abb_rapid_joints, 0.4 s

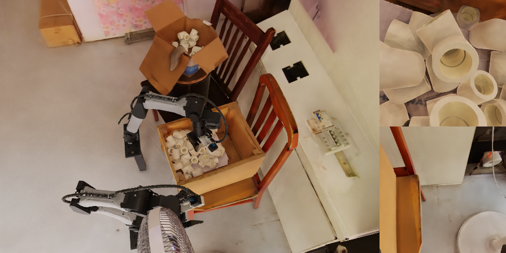R joints -19 50 64 -48 -14 -9, 269 -280 308, 85 -3 -53, -4 -100 0, 93. L joints -24 112 115 -84 17 38, 340 22 204, 2 -33 -95, -90 -42 12, 48. Camera 194 -527 1348, 9 50 -86, 99 -17 0
T_ROB_R: MoveAbsJ [-19.4,50.2,64.3,-47.7,-14.2,-9.4], vmax, fine, tool0;
T_ROB_R: g_MoveTo 93.2;
T_ROB_L: MoveAbsJ [-24.5,111.5,114.6,-83.7,16.8,38.3], vmax, fine, tool0;
T_ROB_L: g_MoveTo 47.6;

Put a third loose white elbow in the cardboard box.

T_ROB_L: MoveAbsJ [-18.8,100.8,117.3,-87.5,11.9,28.3], vmax, fine, tool0;
T_ROB_L: g_MoveTo 42.8;
